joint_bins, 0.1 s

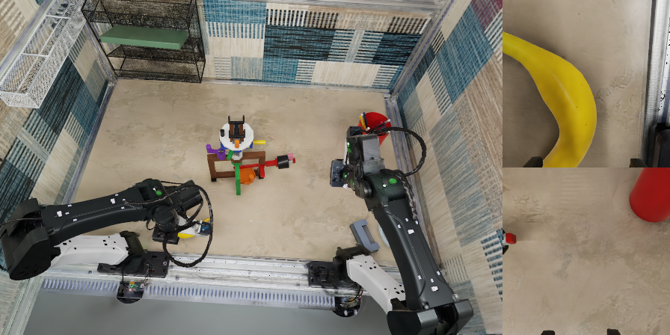R joints 15 50 57 -58 9 11, 238 -267 222, 61 0 -79, 1 -100 0, 30. L joints -54 61 35 -63 -2 41, 89 195 60, 2 2 -100, -100 10 -2, 53. Camera -184 -28 946, 49 1 -87, 6 -100 2

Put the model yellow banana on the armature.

128 128 128 128 128 128 87 130 131 125 133 129 130 151
